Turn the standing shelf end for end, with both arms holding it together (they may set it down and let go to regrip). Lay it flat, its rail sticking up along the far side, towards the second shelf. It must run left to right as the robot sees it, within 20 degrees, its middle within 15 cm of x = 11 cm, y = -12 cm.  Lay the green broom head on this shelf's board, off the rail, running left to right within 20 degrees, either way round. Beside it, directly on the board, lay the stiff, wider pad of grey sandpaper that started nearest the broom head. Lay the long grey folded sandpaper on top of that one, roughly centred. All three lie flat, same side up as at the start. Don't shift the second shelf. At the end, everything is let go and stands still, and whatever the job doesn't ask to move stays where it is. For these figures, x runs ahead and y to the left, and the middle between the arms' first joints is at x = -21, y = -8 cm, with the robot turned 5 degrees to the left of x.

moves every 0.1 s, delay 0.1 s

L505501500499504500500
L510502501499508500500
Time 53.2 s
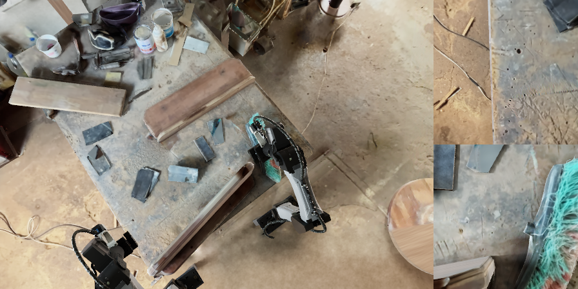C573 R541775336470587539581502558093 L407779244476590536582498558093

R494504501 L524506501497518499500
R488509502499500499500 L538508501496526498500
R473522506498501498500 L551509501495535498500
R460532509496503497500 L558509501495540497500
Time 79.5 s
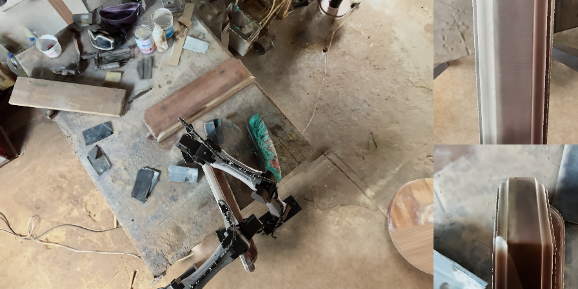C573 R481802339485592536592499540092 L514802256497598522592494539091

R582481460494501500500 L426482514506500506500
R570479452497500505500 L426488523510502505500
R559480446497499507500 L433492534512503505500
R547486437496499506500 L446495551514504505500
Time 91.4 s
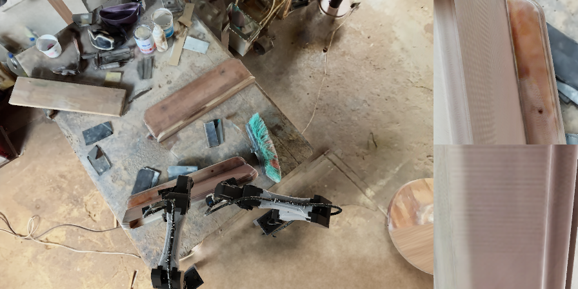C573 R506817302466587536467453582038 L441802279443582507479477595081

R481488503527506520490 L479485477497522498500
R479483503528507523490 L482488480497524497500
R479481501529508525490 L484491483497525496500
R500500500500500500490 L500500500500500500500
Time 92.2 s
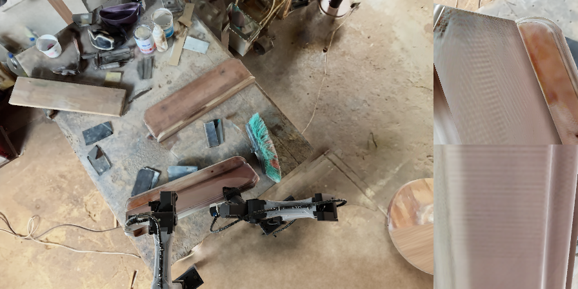C573 R508821297460574553470434569038 L430802268445583511497485599081

R497497502 L499492496
R497497502 L499492496
R495493503501501502490 L497492494501503500500
R493489505503502505490 L495492493500505500500
R488480507508504511490 L490493488499510499500
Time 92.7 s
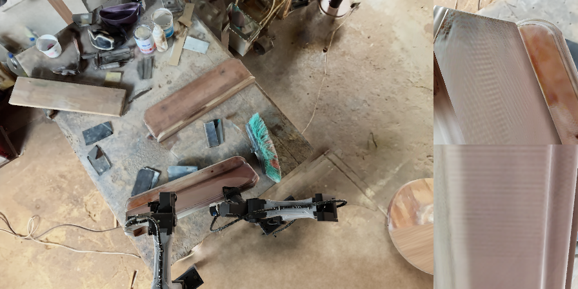C573 R508821297460575553470435569038 L430802267445583511497485599081

R483471510513506517490 L487495485497515498500
R484470506519508521490 L482496480496522497500
R485468504524510525490 L480495480496528497500
R486473501522509523514 L479494480495533496500
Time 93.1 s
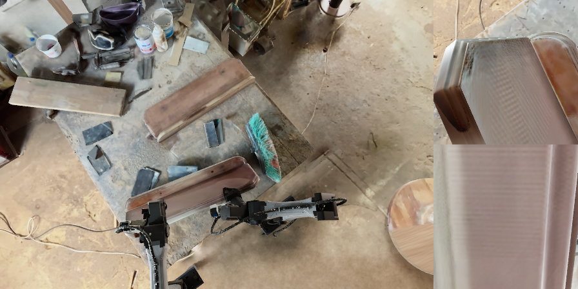C573 R508821296459572555471432567038 L424800260446583513504487599081

R487476499518508521500 L479494482495537496500
R487480498512507520512 L479495484495540496500
R487483497509508520500 L480496485495542496500
R486486496507508521511 L482496487496543496500
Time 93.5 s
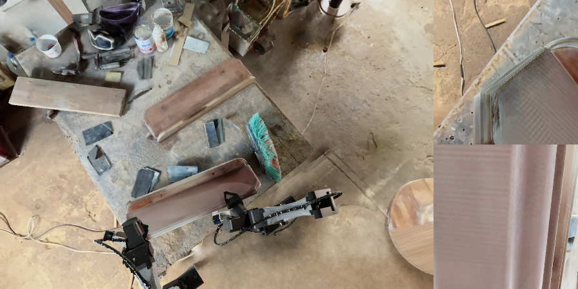C573 R510826291456564563471424558052 L412798248455587521529492595081

R485489495506507520510 L483495489497544497500
R484491496506507520514 L487494494498541498500
R482489498506507521509 L490491497500538498500
R481488499506507521512 L495490504501532499500
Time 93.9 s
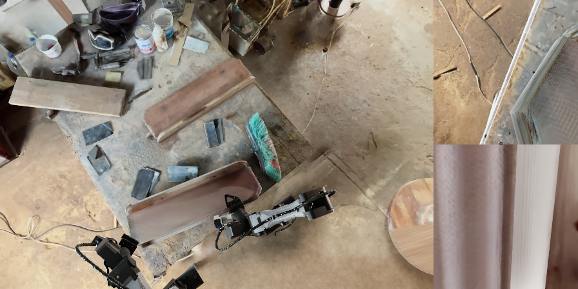C573 R511833288456564563471423558070 L404799238466590526555496583081

R479487500506507521507 L498491507502525499500
R482484502506506518500 L503493510503519499500
R485482503505505516500 L503492511504513499500
R488481504505504513500 L502492511505508500500
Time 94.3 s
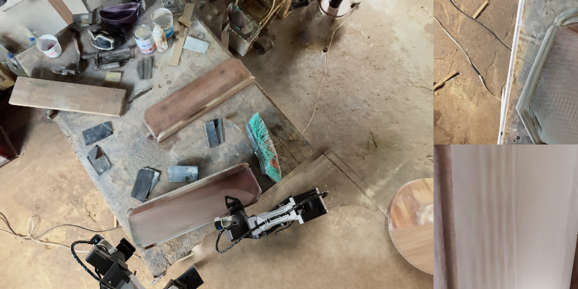C573 R512840286456564563472424559080 L402798237473592530570497571081

R491484503505503510500 L501492511505506500500
R492484500505502509500 L500492511505505500500
R494484497506502508500 L500493510505504500500
R496482494507502508500 L499494509504503500500
